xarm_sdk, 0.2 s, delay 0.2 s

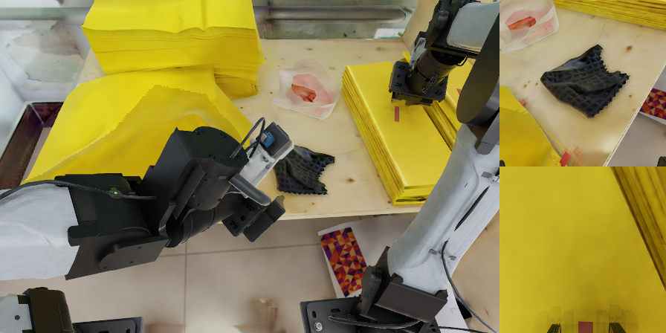R 422 -416 99, 41 -16 -90, -35 -94 0, 30. L 188 -62 157, 60 -61 -52, -78 -58 -23, 91. Camera -83 -5 545, 60 -10 -79, -10 -99 5
right.set_servo_cartesian([421.7, -415.6, 98.7, 179.9, -25.9, -20.7])
right.set_gripper_position(276)
left.set_servo_cartesian([187.9, -61.9, 156.8, -156.4, -55.8, -73.1])
left.set_gripper_position(843)

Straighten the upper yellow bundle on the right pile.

right.set_servo_cartesian([403.2, -449.1, 179.3, 179.0, -33.4, -19.6])
right.set_gripper_position(0)
left.set_servo_cartesian([187.9, -61.8, 157.0, -156.4, -55.8, -73.0])
left.set_gripper_position(850)
